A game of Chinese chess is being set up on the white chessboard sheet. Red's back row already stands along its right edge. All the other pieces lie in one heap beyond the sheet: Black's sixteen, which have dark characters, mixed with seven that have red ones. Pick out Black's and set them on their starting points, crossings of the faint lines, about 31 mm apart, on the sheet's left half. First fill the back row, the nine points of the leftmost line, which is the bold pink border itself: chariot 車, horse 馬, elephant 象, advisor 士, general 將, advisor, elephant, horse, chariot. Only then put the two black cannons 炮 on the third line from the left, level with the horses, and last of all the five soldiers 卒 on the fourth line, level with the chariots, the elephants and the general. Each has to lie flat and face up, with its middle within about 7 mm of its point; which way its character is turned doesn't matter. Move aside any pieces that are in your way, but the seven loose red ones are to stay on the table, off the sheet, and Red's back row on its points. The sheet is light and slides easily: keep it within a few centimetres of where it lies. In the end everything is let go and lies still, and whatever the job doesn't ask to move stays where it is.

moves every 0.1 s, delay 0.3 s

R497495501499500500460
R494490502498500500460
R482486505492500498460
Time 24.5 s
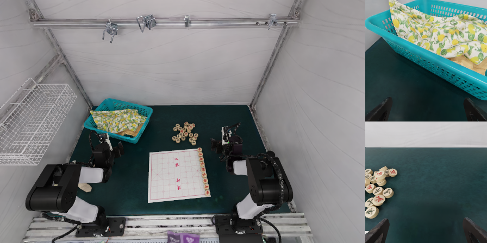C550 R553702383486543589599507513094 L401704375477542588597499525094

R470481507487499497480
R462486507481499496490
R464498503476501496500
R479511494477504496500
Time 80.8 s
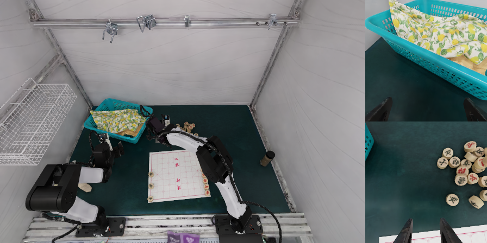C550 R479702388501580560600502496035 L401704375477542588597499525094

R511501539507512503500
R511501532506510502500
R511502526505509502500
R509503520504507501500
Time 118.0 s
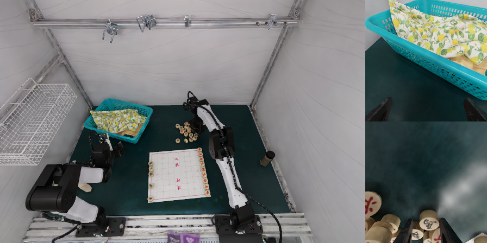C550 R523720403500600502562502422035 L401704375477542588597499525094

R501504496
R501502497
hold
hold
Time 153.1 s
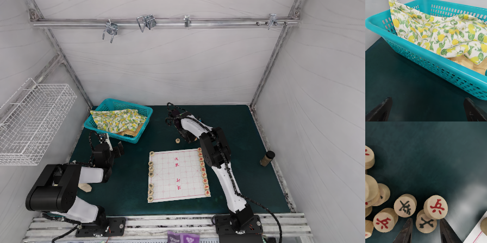C550 R515720394529593522562500421035 L401704375477542588597499525094

R500499499500500500495
R500499499500500500495
R500499499500500500495
R496490499502500501505
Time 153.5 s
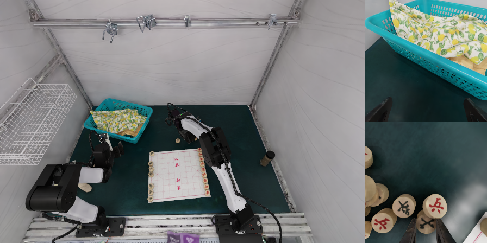C550 R515721393529593522562500421025 L401704375477542588597499525094

R492481499504500502500
R490466501507500504500
R489451504510500506500
R489446504510499506500
R489450502509499505500
R481463489506495503500
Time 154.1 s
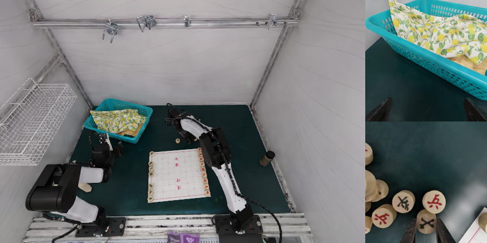C550 R514719392528593523561501421025 L401704375477542588597499525094

R473473479504492502500
R477479482503493501500
R476481481503492502500
R476482480504491502500
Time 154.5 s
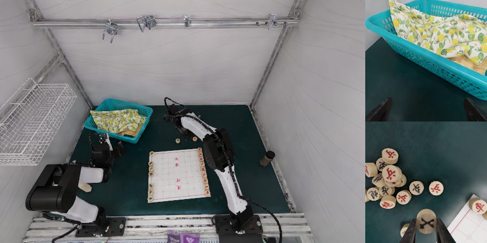C550 R510708391524592529563508423025 L401704375477542588597499525094

R473483474503489502500
R476482484504491503500
R472482485505490503500
R471484483505489503500
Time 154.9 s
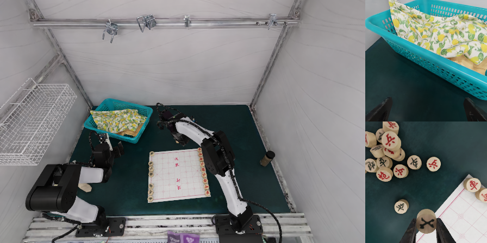C550 R503707381523593530570505429025 L401704375477542588597499525094

R469486476504488503500
R474485483504490503500
R472485483505489503500
R471486482504489503500
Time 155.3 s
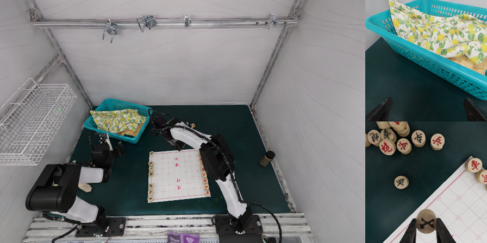C550 R495706371520593531578505437025 L401704375477542588597499525094

R469487477504487503500
R474486483504490503500
R474487482504489503500
R472488481504489503500
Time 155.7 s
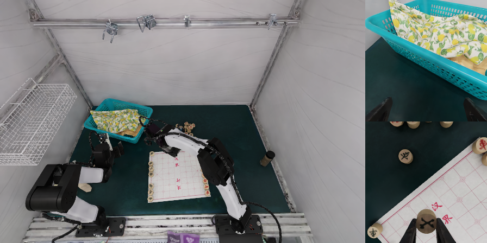C550 R488706365516593533583505444025 L401704375477542588597499525094

R469489475503487503500
R473488482503490503500
R473489481503489503500
R472491480503489504500
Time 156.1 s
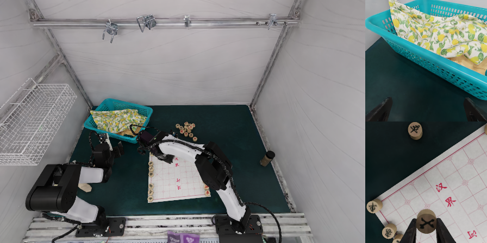C550 R481706356513593535588505454025 L401704375477542588597499525094

R468492475503487504500
R473492480503490503500
R472494480503489503500
R472497481502490503500
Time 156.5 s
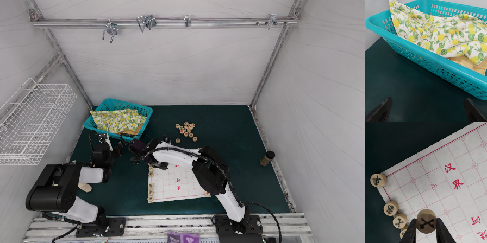C550 R474707348510593536593505463025 L401704375477542588597499525094

R471499481502489503500
R475500485502491503500
R477503487502492502500
R480506491501494502500
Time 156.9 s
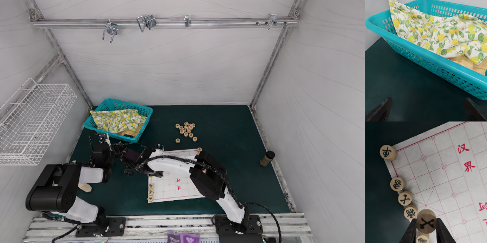C550 R467707339505593537596505473025 L401704375477542588597499525094

R481508492501495501500
R482509492501495501500
R484506495501496502500
R486505499501497502500
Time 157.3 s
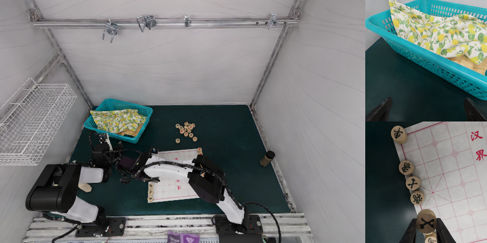C550 R463708333502593537598506480025 L401704375477542588597499525094

R489506501
R490509501501498500500
R491512500
R492513500500498498500
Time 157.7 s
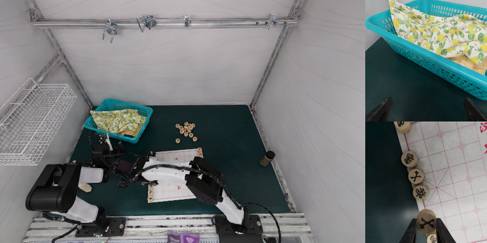C550 R461710331501593537598506482025 L401704375477542588597499525094

R492510500
R492506501
R491501502
R490500502501498502500
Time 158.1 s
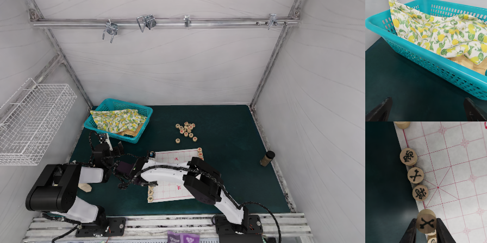C550 R461712331503593537598504482025 L401704375477542588597499525094

R490500502
R490500502
R491500502
R493499501
R497500500
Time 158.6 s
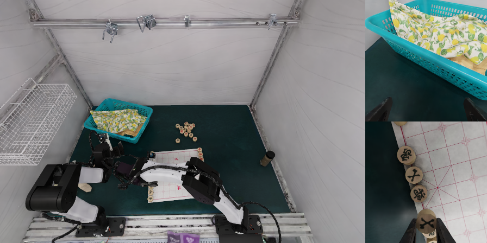C550 R460713331503593537598504482025 L401704375477542588597499525094

hold
hold
hold
hold
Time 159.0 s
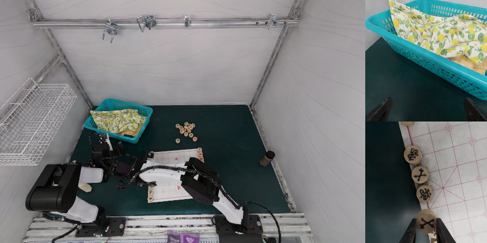C550 R459713331502593537599505484025 L401704375477542588597499525094

R502506500500500498500
R502512500500500497500
R503516500499501496500
R504517500499501496500
R503512500500500497500
R502507500
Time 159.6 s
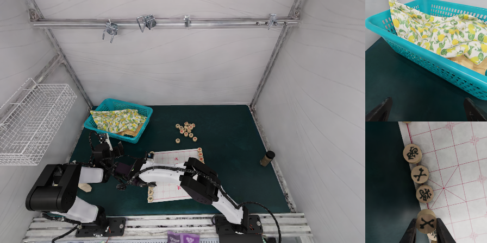C550 R459715331503593537599503484025 L401704375477542588597499525094

R502503500
R503503500
R504503500
R505503500
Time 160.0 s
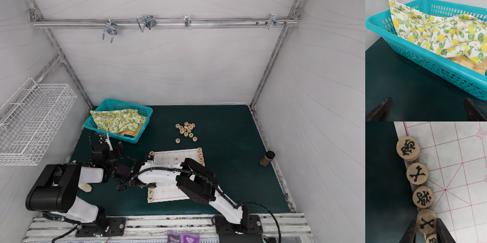C550 R459719331505593536599501484025 L401704375477542588597499525094

R505503499
R505503499
R505502500500501498516
R503501500500501498516
R503500501500501498511
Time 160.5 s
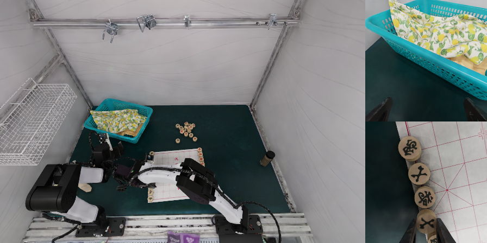C550 R458719331504593536599502484025 L401704375477542588597499525094

R503500501
R502499501
R500498501
R497488502501500503500
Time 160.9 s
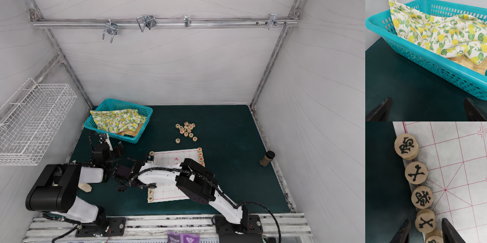C550 R459720331506593536599500484040 L401704375477542588597499525094

R495479503502500505500
R493465504503501508494
R492451505504501511494
R496444514505502511500
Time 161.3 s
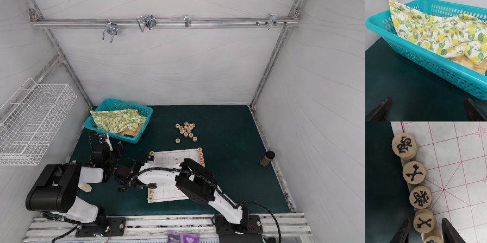C550 R460720330506593536599499484040 L401704375477542588597499525094

R503443522505504509500
R512454531505505505500
R522465538505507502500
R526471539505506500500
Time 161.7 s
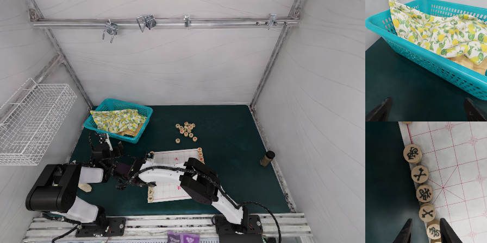C550 R458712331502593538599505484035 L401704375477542588597499525094

R525472538505506500500
R523472538506505501500
R523471540506505502500
R516474529506503503500
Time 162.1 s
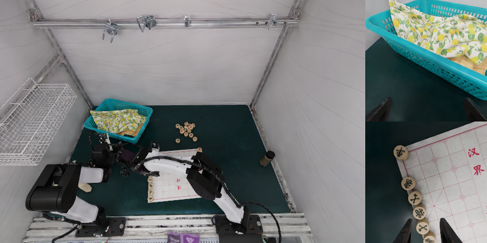C550 R465706342506592540597504476035 L401704375477542588597499525094

R516474530506503503500
R517475532506503503500
R521475538507504503500
R516476532506504503500
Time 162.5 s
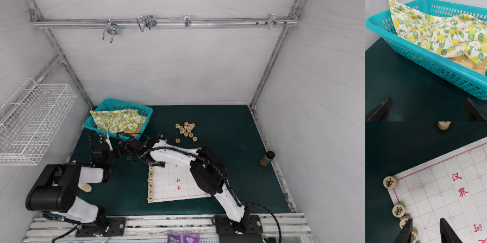C550 R472704353511590542595503469035 L401704375477542588597499525094

R516476534507504503500
R515476535507504503500
R519480539507504503500
R516483532506503502500
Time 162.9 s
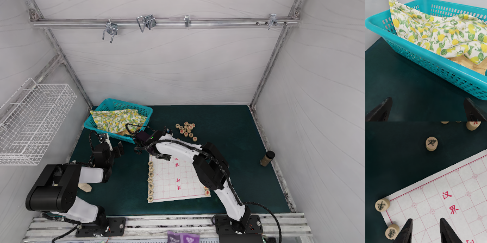C550 R480702363515589543593502464035 L401704375477542588597499525094

R518487533506504501500
R516488535507504501500
R519489541507505501500
R515494533506503501500
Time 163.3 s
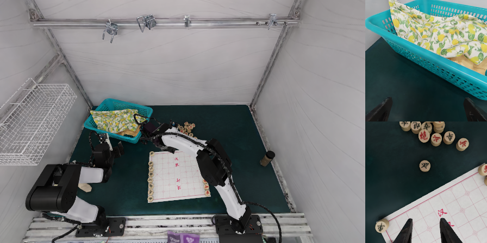C550 R486700371518588544591502459035 L401704375477542588597499525094

R517497534506504500500
R517498535506504500500
R519499541506505500500
R515497535506503500500
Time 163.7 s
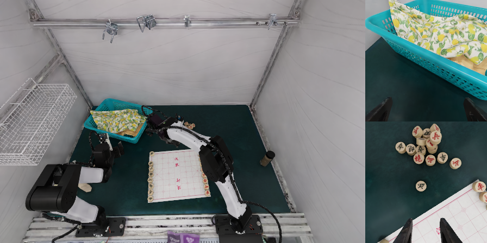C550 R493698380521586547589503454035 L401704375477542588597499525094

R517497536506504500500
R517497536506504500500
R520498542507505500500
R517498534506504500500
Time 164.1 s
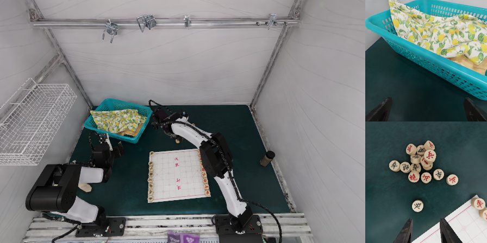C550 R499699389525584547586502450035 L401704375477542588597499525094

R519499534506504500500
R517500535507504500500
R517500537507504500500
R515499531506503500500
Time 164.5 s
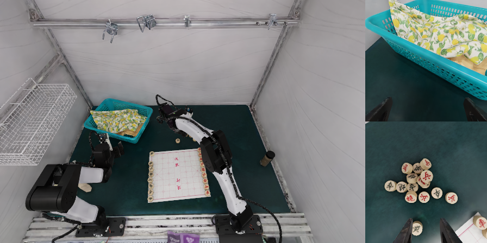C550 R506700399529583548583502445035 L401704375477542588597499525094

R513500527506503500500
R509499523506502500500
R507500523506501501500
R508500521505501501500
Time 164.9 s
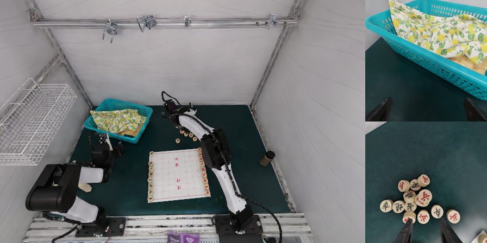C550 R512703407533581548581502441035 L401704375477542588597499525094

R507498518505501501500
R504498516505501501500
R501499513504500501500
R500502512504500501500
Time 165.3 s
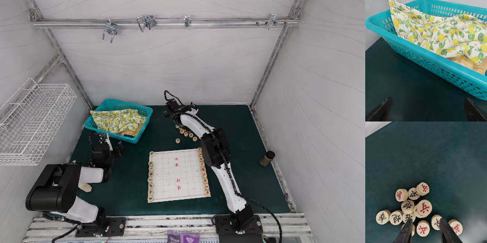C550 R514705410534581548580502440035 L401704375477542588597499525094

R501504511503500501500
R502504511
R502502510503500501500
R502499510503500501500
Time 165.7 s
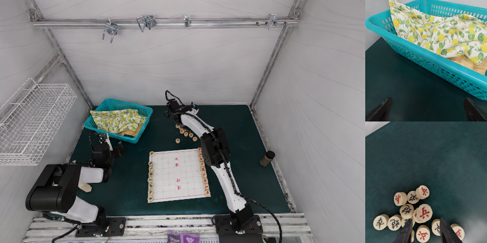C550 R514706411534580548580502440035 L401704375477542588597499525094

R501498509503500501500
R501497509503500501500
R501496509504500501500
R501495509504500501500
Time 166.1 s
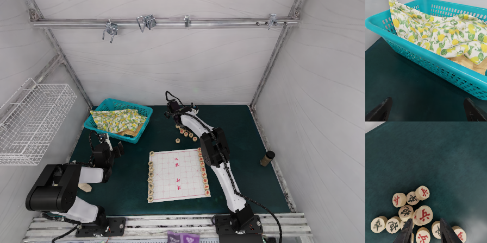C550 R514708412535581548580501440035 L401704375477542588597499525094

R501496508503500501500
R501496506
R500497504
R499499502
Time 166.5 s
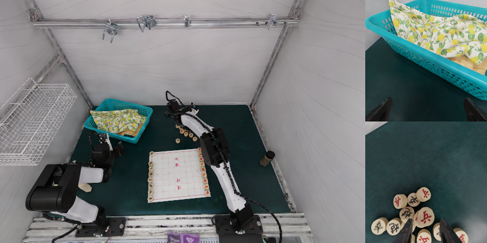C550 R515708413534580549580502440035 L401704375477542588597499525094

hold
hold
hold
hold
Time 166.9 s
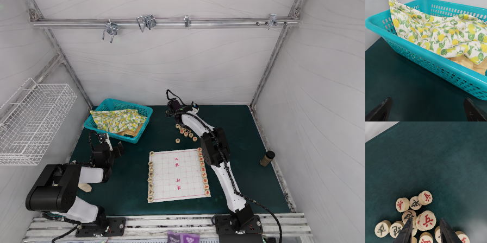C550 R515707414534579550580504440035 L401704375477542588597499525094

R499499499499494499500
R499498500499487499500
R499497499498481499500
R498487500498477500500
R493472506501474503500
R490466509503473505500
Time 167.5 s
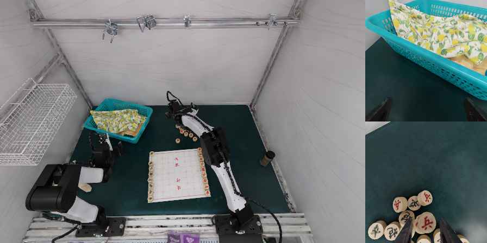C550 R516713412534580549585496447035 L401704375477542588597499525094

R489470507502471505500
R488476505500471504500
R488480504500470504500
R488479503500470504500
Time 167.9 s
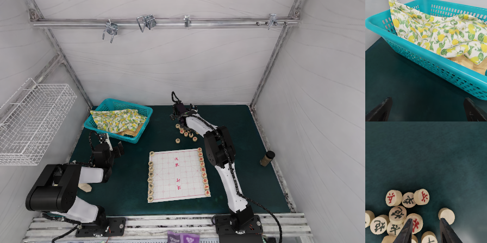C550 R517711413525581552593494465035 L401704375477542588597499525094

R488478502500470504500
R487475503500470504500
R487475502501469504500
R487476500500469504500
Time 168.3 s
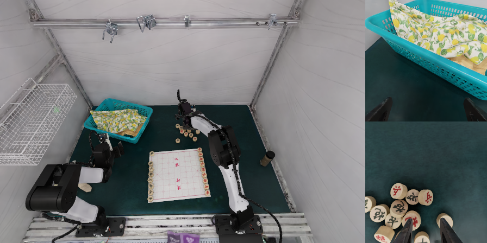C550 R517711413513584553599492490035 L401704375477542588597499525094

R487476499500469504500
R487476499500469504500
R487475498500469505500
R487473498500469505500
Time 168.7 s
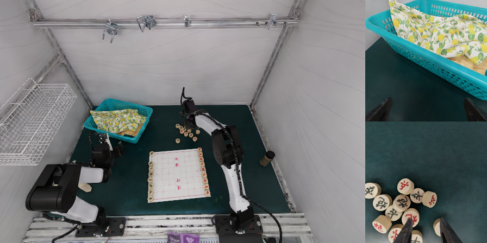C550 R516711414500586551598490516035 L401704375477542588597499525094

R487473498499469504500
R487476496499469504500
R487482494497469503500
R488493491495469502500
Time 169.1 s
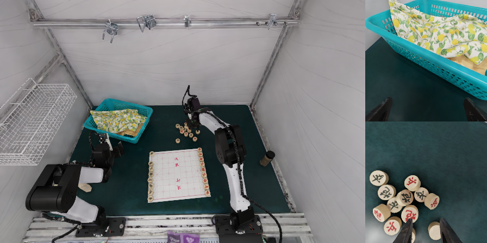C550 R516708415487587547590490543035 L401704375477542588597499525094

R489501489493469502500
R490507487492469502500
R491509485492476503500
R491509485492484504500
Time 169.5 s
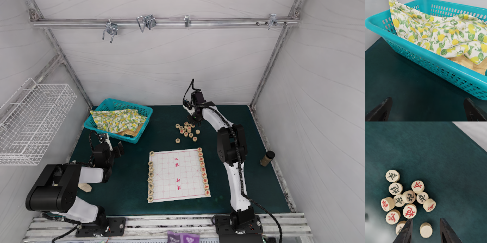C550 R515703417478587544577488563035 L401704375477542588597499525094

R491508485493490504500
R490507488494493505500
R491504490495495505500
R491501492496496506500
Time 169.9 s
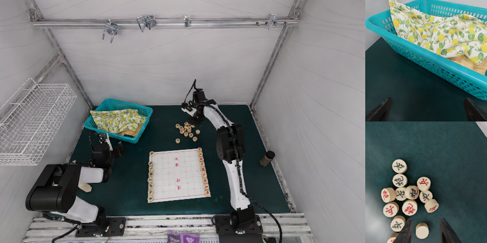C550 R515706416473590535564490576035 L401704375477542588597499525094

R491499492496497506500
R491497493497497506500
R491497493497497506500
R491497493497497506500
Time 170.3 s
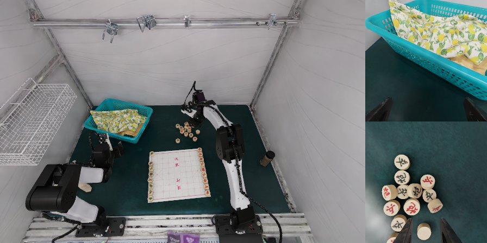C550 R515708415473591532562491578035 L401704375477542588597499525094

R492497494497498505500
R494498495498498504500
R496498497499499503500
R498499499
